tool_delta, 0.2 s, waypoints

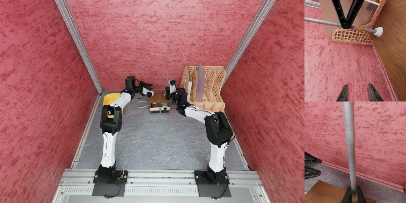R 118 660 669, -41 14 90, 91 0 41, 7. L 1 676 699, 86 24 45, -11 95 -30, 30. Camera 891, 1 77 63, 100 -1 0

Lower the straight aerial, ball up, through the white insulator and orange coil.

R477500502500499501493 L500500500500500500499
